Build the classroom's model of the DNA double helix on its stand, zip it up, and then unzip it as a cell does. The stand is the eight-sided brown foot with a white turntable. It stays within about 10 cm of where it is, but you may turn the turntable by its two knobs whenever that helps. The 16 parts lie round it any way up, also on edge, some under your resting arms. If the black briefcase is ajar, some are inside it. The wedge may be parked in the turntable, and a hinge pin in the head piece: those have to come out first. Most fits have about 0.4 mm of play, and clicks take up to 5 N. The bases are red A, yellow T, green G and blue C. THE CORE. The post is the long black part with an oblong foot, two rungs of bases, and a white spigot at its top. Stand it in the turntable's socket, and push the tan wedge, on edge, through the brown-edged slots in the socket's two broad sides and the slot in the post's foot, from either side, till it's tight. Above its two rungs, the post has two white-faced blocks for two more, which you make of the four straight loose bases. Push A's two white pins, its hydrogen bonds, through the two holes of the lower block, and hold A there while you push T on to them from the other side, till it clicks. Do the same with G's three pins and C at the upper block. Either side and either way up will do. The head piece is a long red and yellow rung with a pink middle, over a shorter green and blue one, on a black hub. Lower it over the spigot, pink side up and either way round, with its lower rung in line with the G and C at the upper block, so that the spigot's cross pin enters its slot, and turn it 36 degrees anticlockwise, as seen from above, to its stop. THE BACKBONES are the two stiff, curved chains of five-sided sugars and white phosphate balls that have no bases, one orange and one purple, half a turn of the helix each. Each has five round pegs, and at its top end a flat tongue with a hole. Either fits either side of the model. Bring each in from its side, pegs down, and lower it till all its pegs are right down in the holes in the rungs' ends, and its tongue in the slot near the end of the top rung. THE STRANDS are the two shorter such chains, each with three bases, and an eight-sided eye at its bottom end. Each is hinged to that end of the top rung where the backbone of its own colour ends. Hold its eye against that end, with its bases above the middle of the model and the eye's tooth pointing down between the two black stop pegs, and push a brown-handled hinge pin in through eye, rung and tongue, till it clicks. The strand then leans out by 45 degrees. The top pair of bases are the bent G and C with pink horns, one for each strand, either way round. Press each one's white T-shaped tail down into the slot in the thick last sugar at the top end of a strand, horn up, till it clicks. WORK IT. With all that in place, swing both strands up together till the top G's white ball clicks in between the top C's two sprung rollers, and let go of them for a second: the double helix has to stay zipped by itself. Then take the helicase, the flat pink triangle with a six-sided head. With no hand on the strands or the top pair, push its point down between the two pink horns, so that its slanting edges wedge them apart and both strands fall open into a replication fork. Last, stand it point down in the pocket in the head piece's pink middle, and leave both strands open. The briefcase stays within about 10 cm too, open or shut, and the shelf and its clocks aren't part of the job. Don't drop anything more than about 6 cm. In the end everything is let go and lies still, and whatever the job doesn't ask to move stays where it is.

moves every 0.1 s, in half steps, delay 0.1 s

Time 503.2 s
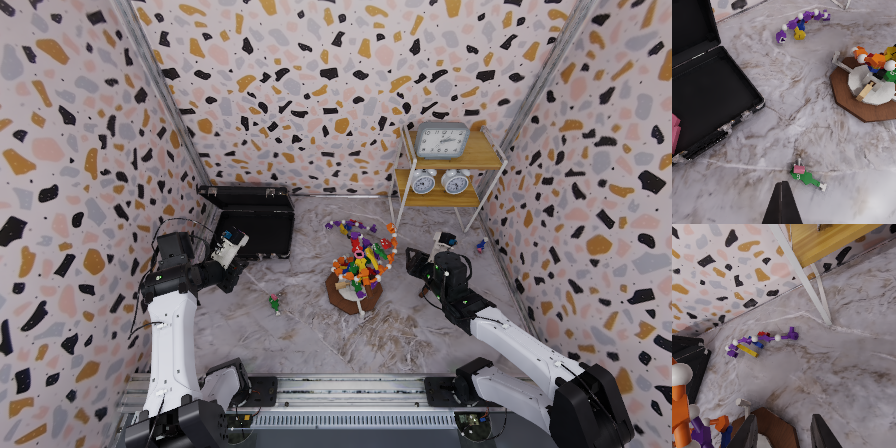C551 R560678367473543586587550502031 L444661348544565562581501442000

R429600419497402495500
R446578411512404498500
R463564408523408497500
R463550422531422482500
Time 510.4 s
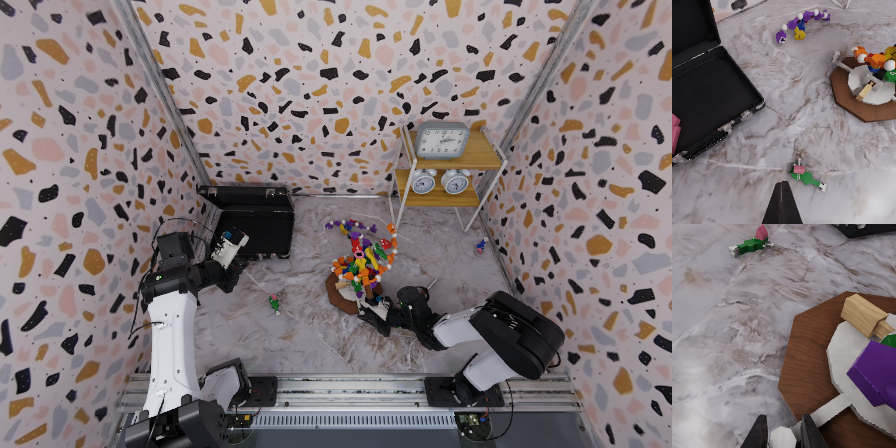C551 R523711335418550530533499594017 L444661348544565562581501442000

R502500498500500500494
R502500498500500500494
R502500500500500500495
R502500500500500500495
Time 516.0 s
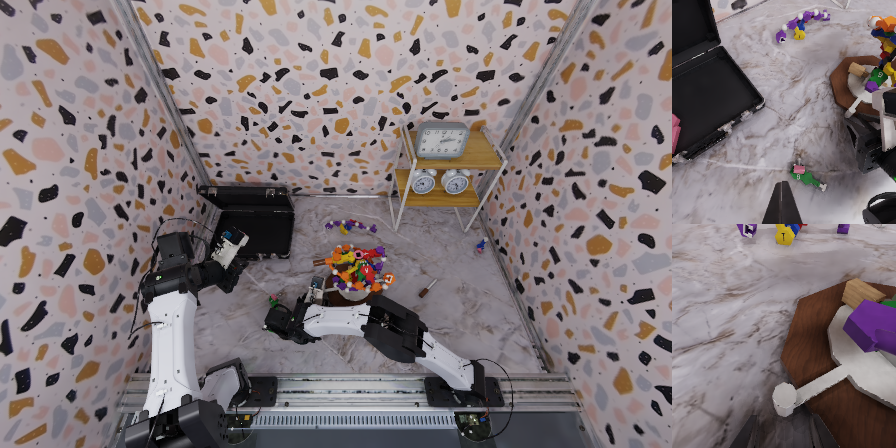C551 R492711352524550583596499473029 L444661348544565562581500442000

R503466379451470501500
R518462331433458500500
R527460300421452501500
R514446320417454516500
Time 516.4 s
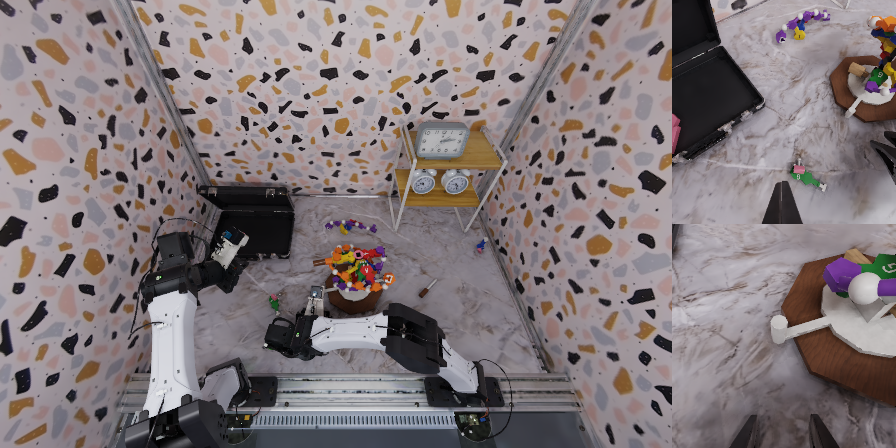C551 R492706333511565575599495489029 L444661348544565562581500442000

R493438353415460530500
R473438435432480539500
R458442500450496539500
R446450539462506541500
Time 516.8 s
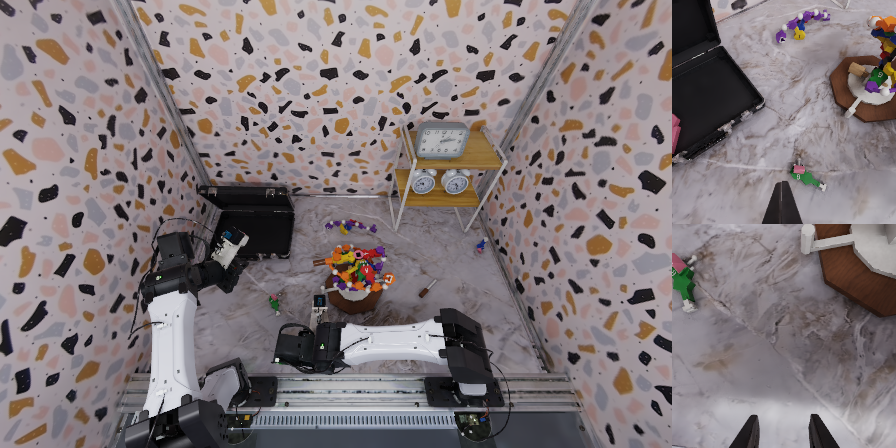C551 R491695315489587549599509506029 L444661348544565562581500442000

R436444549465508543500
R439442542472502540500
R446444537476500537500
R451448533481498534500
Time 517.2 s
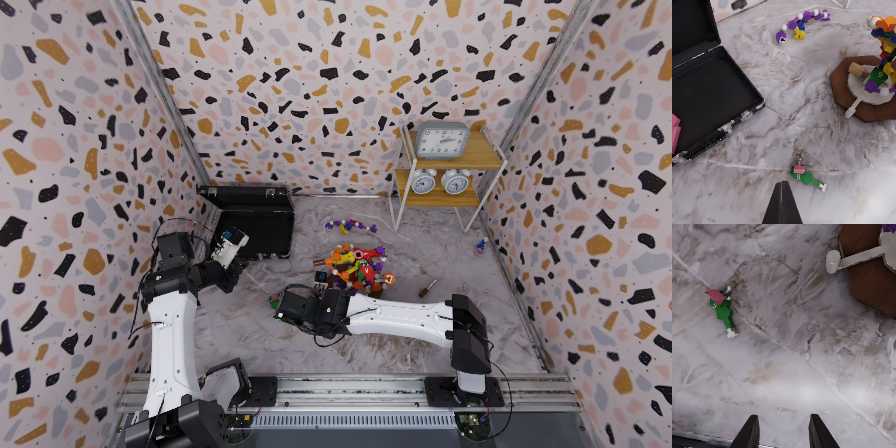C551 R485687324476589538596527497029 L444661348544565562581500442000

R455452534481496534500
R458448538483496534500
R462446541487496533500
R467452536490496529500
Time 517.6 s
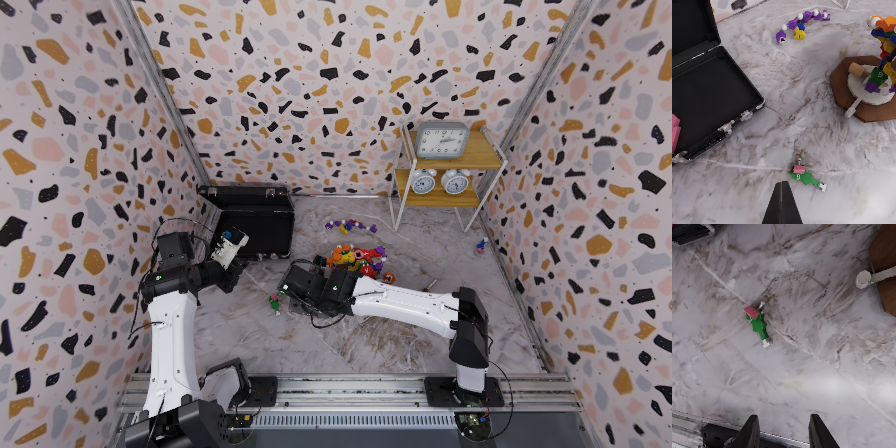C551 R481679331465588533592539493029 L444661348544565562581500442000

R468458526492496525500
R469464520493496523500
R469464520493496523500
R474460527493498523500
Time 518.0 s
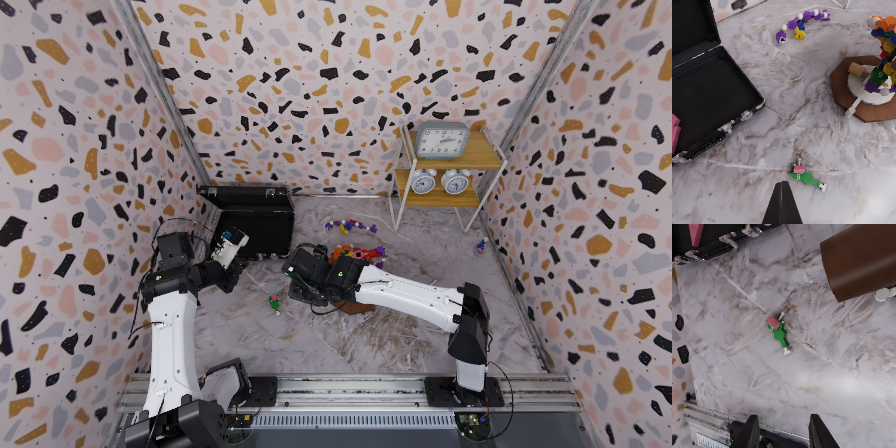C551 R478674336458585532588547491029 L444661348544565562581500442000

R477458533494500525500
R481456534494500525500
R483454532496500526500
R482448530496500526500
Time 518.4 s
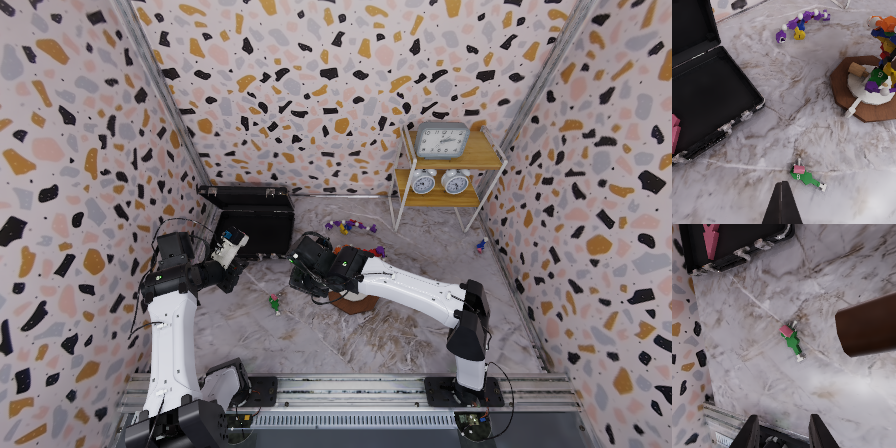C551 R478671341453583531585552488029 L444661348544565562581500442000

R482444530496500528500
R481440532498500530500
R483442534498502528500
R489444535498504526500
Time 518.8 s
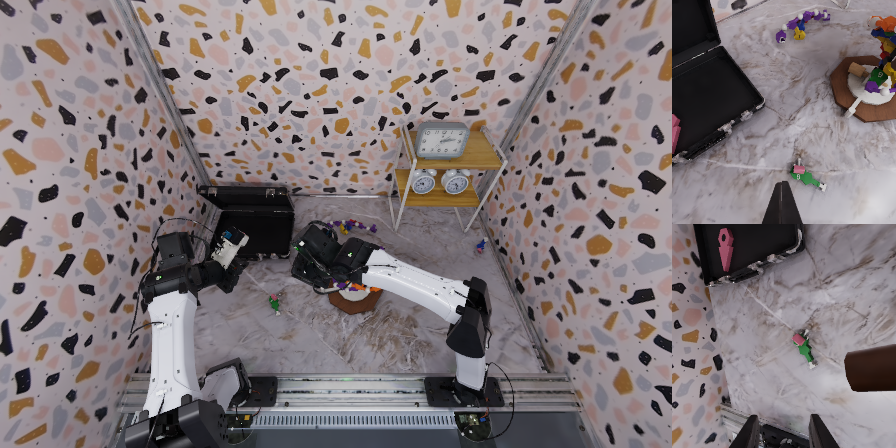C551 R478667346449580531581557485029 L444661348544565562581500442000

R491442533500506526500
R495448532498506526500
R496450530498506526500
R500434544504508531500
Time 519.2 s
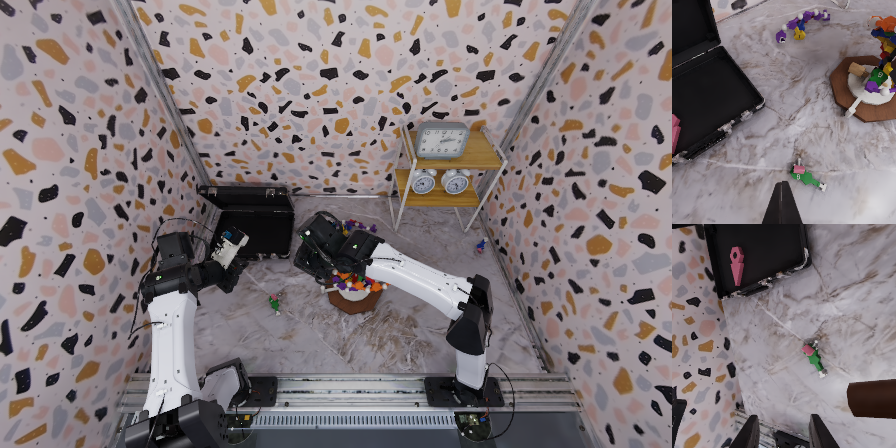C551 R479664352446577534576562481029 L444661348544565562581500442000

R504418557509510534500
R528402613532518533500
R549388663550524530500
R540396631547518525500
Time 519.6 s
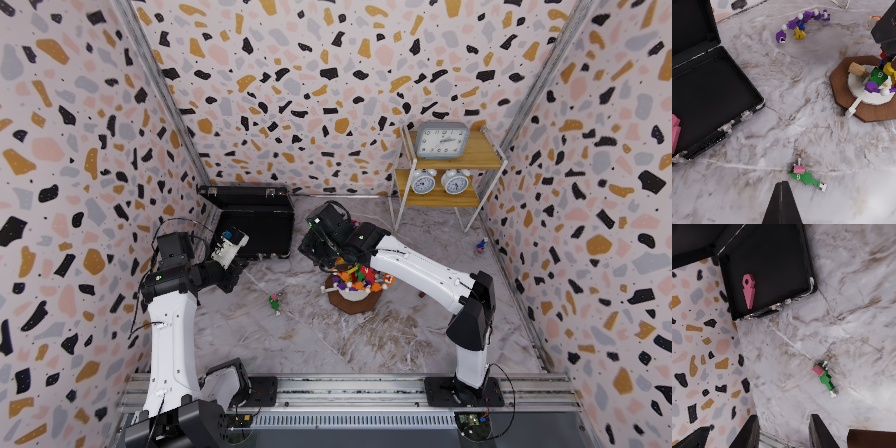C551 R484659366445570545570568479029 L444661348544565562581500442000

R521414578536508519500
R497432524522498515500
R482442497516492514500
R484446496512492514500
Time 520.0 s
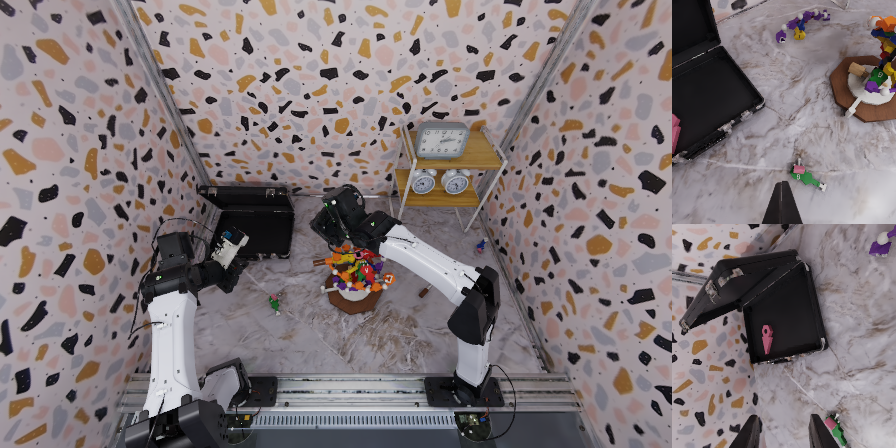C551 R488655377447564555567572481029 L444661348544565562581500442000

R486446498512494516500
R490450497510494514500
R493458495506496511500
R495474495503496508500
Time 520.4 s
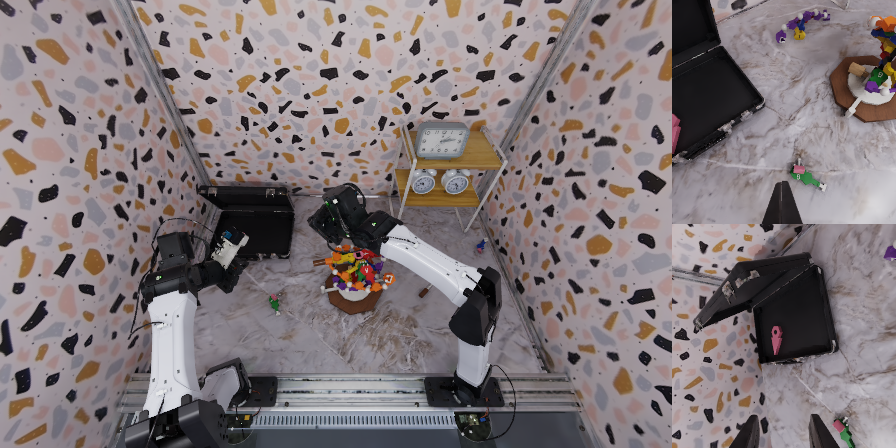C551 R487651378444560557565575485029 L444661348544565562581500442000

R494490497
R496502497
R500508500
R500506500
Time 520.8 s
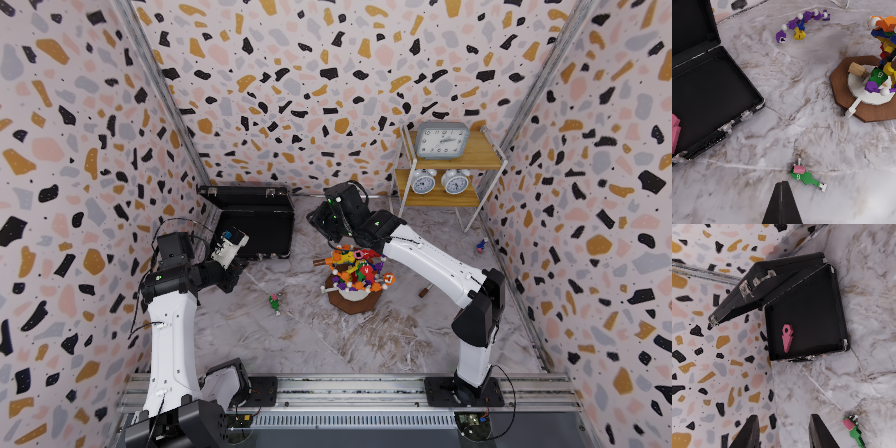C551 R486648377441557557562577488029 L444661348544565562581500442000

R502508500
R502506502
R502506500
R502506500
R502506500
R502506500
R502506500
R517526565525506477500
R531546632551512457500
R542576670561516440500
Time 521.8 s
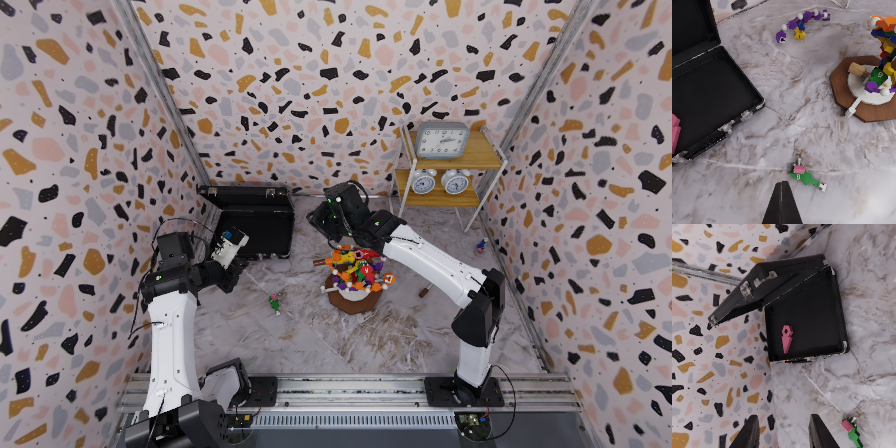C551 R487648379442556559565576491029 L444661348544565562581500441000

R556604688560520432500
R555596649547516438500
R546566612537512451500
R538542588532508458500
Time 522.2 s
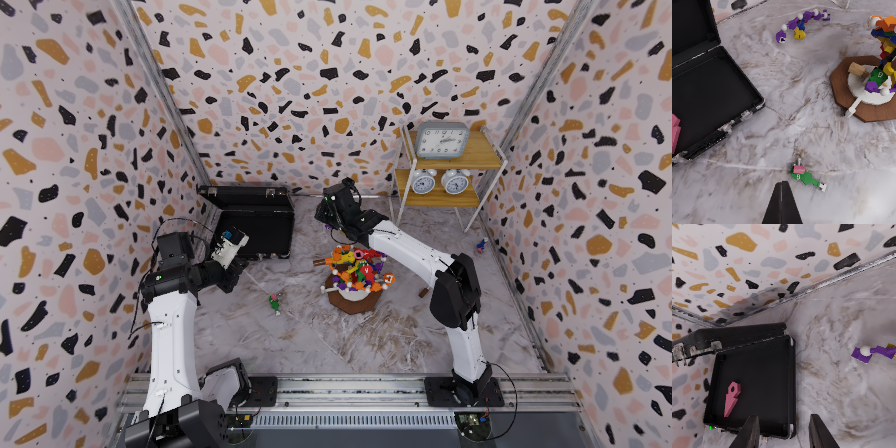C551 R494664403463554576584555502029 L444661348544565562581500441000

R537538582530508460500
R539546578526508459500
R546550573522508459500
R545550567520504460500
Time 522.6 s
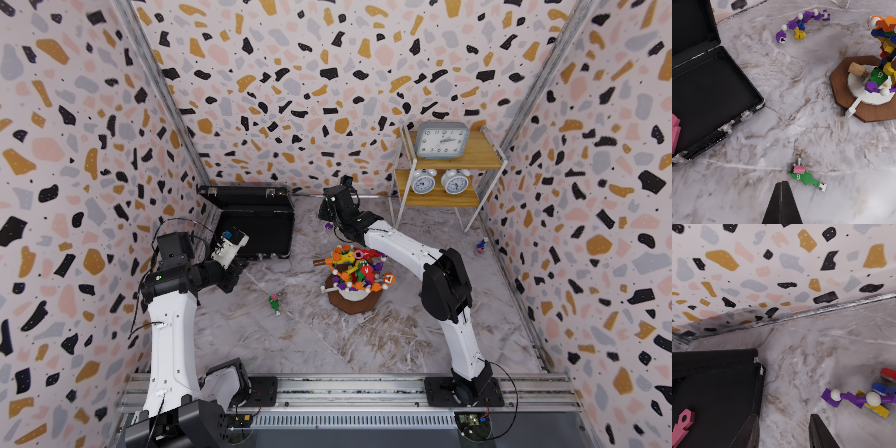C551 R499670414475549583593536507029 L444661348544565562581500441000

R539548564520500462500
R537550550513492464500
R535556535507484465500
R537560526503480466500
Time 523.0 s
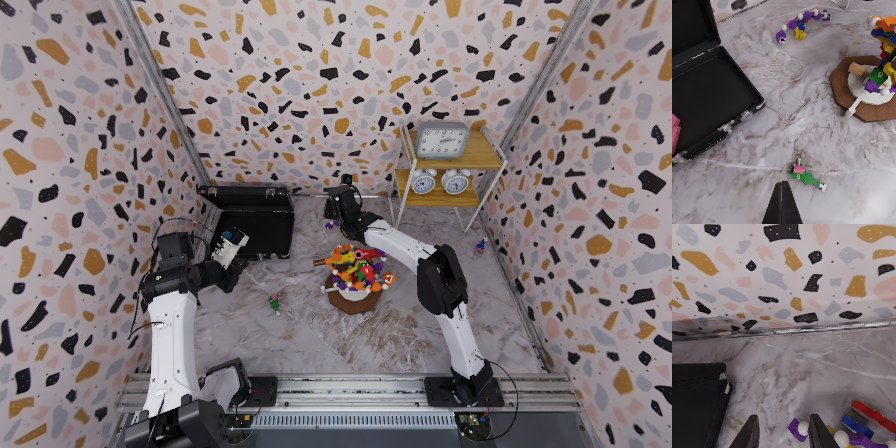C551 R503673420480546586597523511029 L444661348544565562581500441000

R536562519501476466500
R528548500496466473500
R521534481493460479500
R518510470496456485500
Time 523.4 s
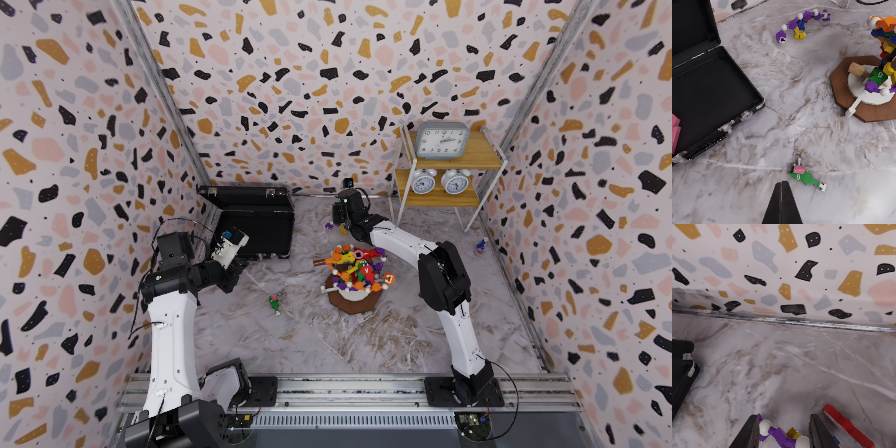C551 R510684422476553581597507524029 L444661348544565562581500441000

R516476470503456490500
R513460478513456494500
R510462485521456495500
R514484486521458493500
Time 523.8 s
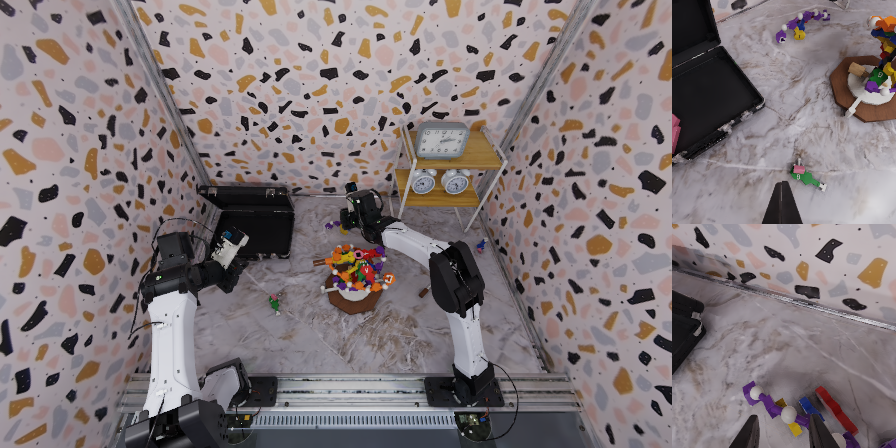C551 R512683417464554576591504540029 L444661348544565562581500441000

R516500484518462490500
R516502490517472492500
R512492498517480494500
R506484499519484497500
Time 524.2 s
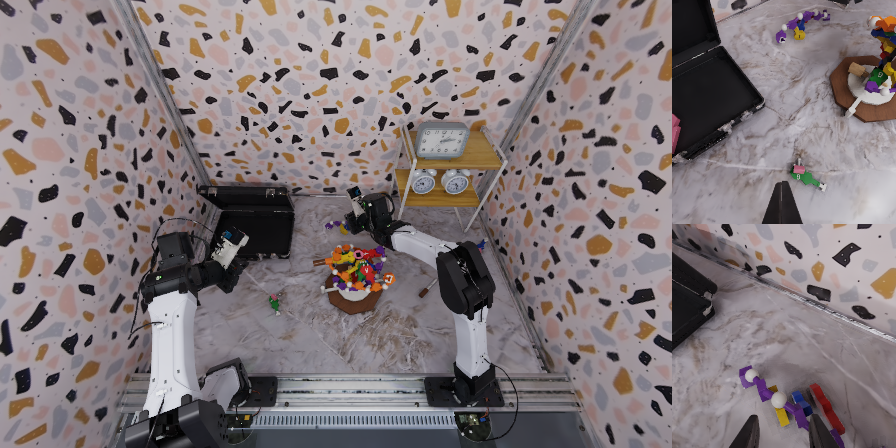C551 R516685415456553572584497554029 L444661348544565562581500441000

R504482501518484499500
R506484499518484499500
R508486501518486499500
R510486501519484497500
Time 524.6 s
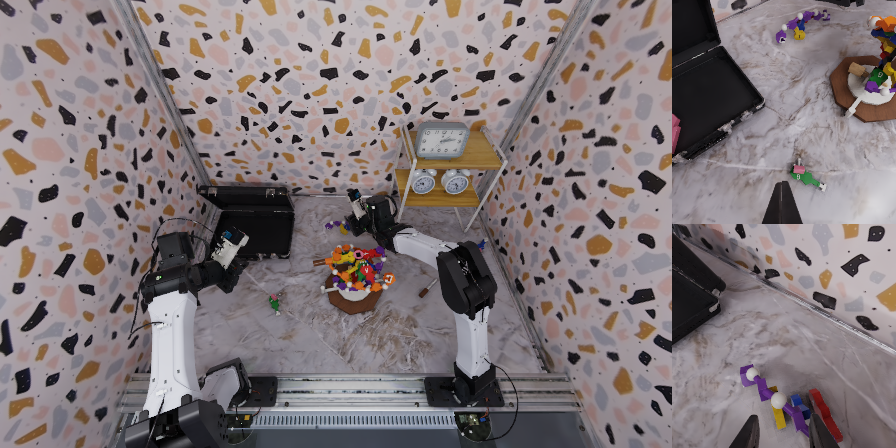C551 R516686415451549572580492559029 L444661348544565562581500441000

R506482501521484497500
R510482501527480494500
R512486500532478490500
R518488499537476483500
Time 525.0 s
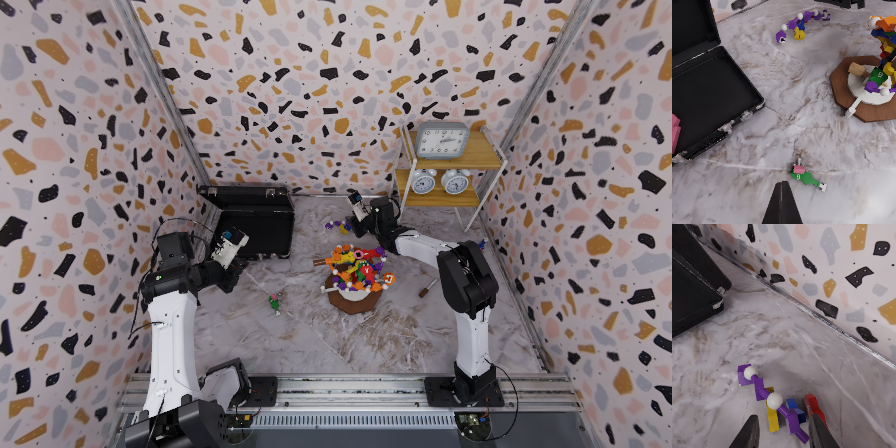C551 R517686415447545572575485564029 L444661348544565562581500441000

R520496499542474478500
R544530502544476460500
R568556508548480444500
R586582504543486438500
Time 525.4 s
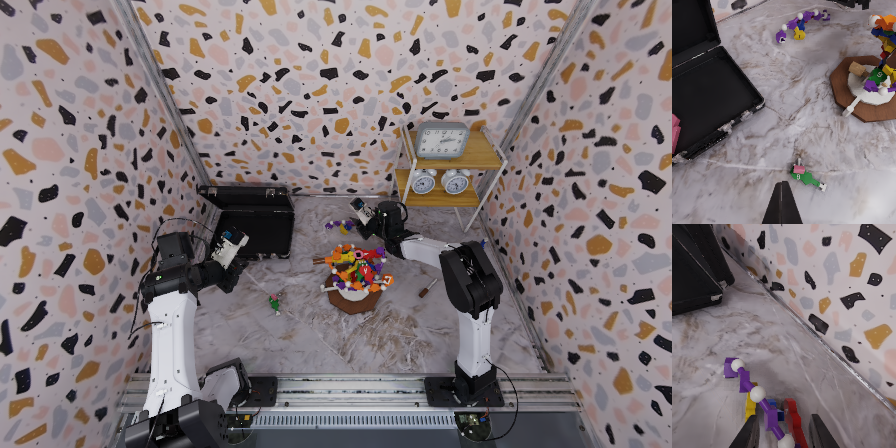C551 R522688415445538574562460567029 L444661348544565562581500441000

R593606497537490439500
R579610487526492449500
R565604483516494458500
R540568490512496471500
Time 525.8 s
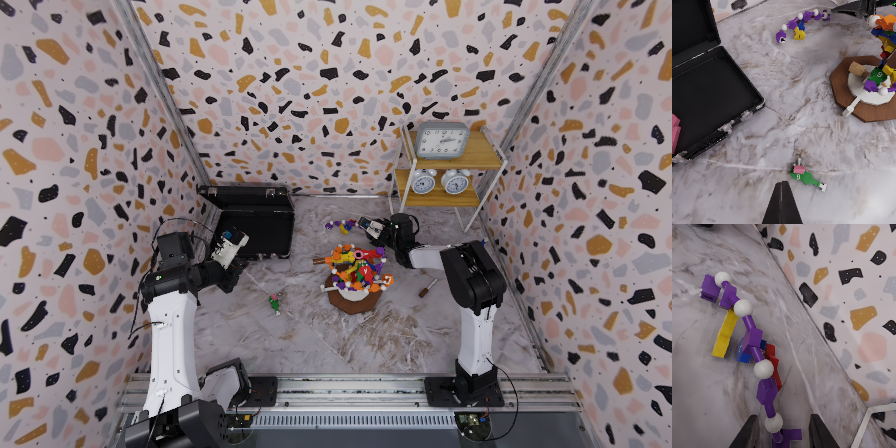C551 R534700413450541576547439564029 L444661348544565562581500441000

R523536497510498483500
R512518502507498491500
R510522499
R510526497
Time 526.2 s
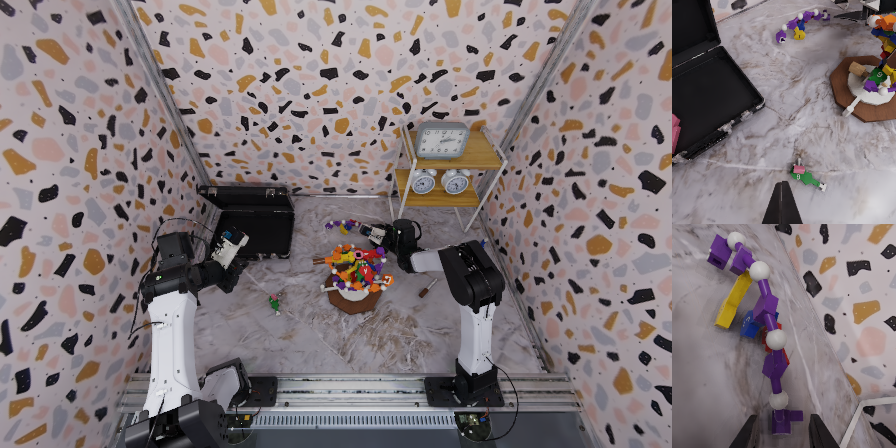C551 R537703413452541578541432561029 L444661348544565562581500441000

R510528497
R510528497
R508524497
R504512499
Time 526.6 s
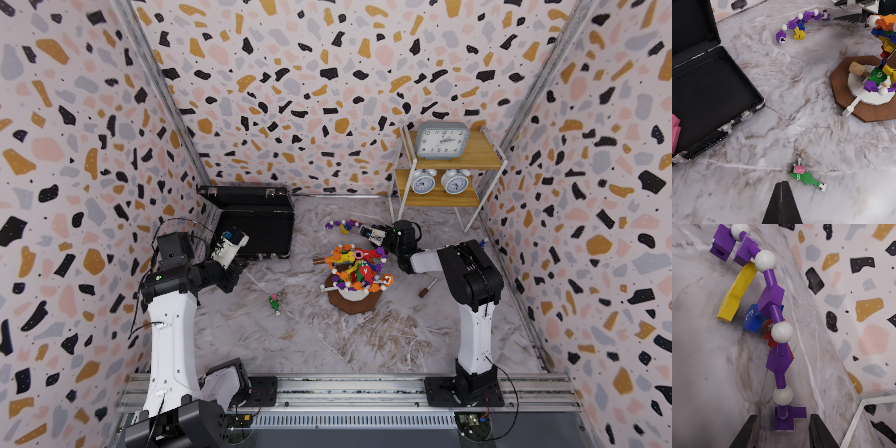C551 R538706413453542578540432561029 L444661348544565562581500441000

R500502498
hold
hold
hold
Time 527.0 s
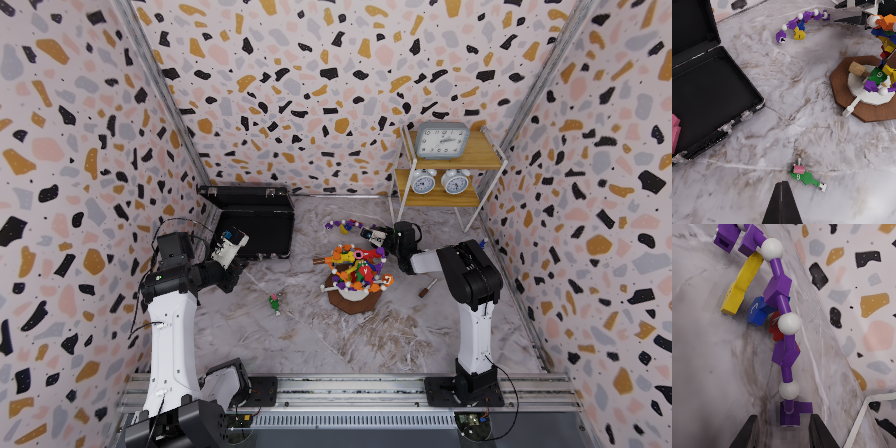C551 R538707413453543577540432561029 L444661348544565562581500441000

hold
R496508516500502500500
R492514527
R489518533498504500500
R487510534
R488500531
R486498526
